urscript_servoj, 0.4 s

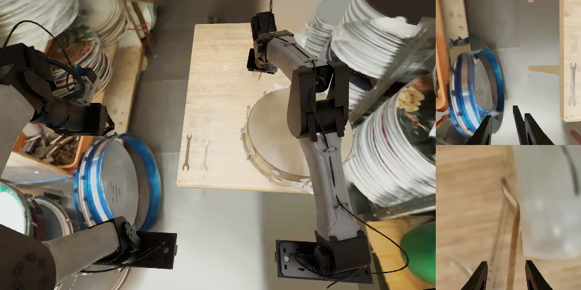R joints 14 155 134 -37 13 20, 627 -108 14, 56 -9 -82, -16 -99 -1, 44. L joints 24 75 59 -56 11 22, 269 315 151, 36 -5 -93, 1 -100 6, 38. Camera 5 -1 603, 44 6 -90, 6 -100 -3
servoj([0.2505, 2.6994, 2.3433, -0.6472, 0.2232, 0.3517]) # right
rq_move(134) # right
servoj([0.4209, 1.3141, 1.0332, -0.9687, 0.2000, 0.3754]) # left
rq_move(151) # left

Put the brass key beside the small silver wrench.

servoj([0.2504, 2.7051, 2.3368, -0.6437, 0.2218, 0.3526]) # right
rq_move(152) # right
rq_move(149) # left
